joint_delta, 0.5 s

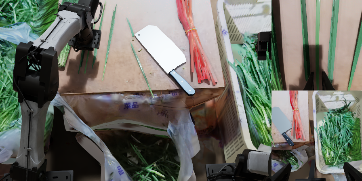R joints -13 76 98 -84 -5 -11, 273 -358 696, 46 -2 -89, -3 -100 1, 95. L joints -19 135 111 -58 -3 -9, 466 161 409, 14 0 -99, -16 -99 -2, 16. Camera -140 20 1419, 39 -2 -92, -5 -100 0

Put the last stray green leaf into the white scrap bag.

L504496507525512508499
